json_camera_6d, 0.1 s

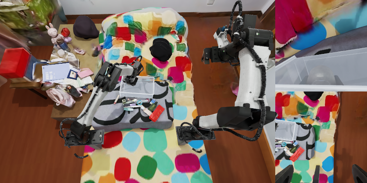R 355 -154 679, -3 2 100, 100 -5 3, 94. L -66 -71 1144, -16 24 96, 92 40 5, 39. Camera 996, 0 -48 -88
{"right": {"position": [0.355, -0.154, 0.679], "rotation": [-0.050, -0.999, 0.014, 0.998, -0.049, 0.027], "gripper": 0.094}, "left": {"position": [-0.066, -0.071, 1.144], "rotation": [0.371, -0.886, 0.279, 0.915, 0.400, 0.053], "gripper": 0.039}}

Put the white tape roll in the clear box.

{"right": {"position": [0.355, -0.154, 0.679], "rotation": [-0.050, -0.999, 0.014, 0.998, -0.050, 0.027], "gripper": 0.094}, "left": {"position": [-0.065, -0.072, 1.141], "rotation": [0.371, -0.885, 0.283, 0.915, 0.400, 0.052], "gripper": 0.054}}
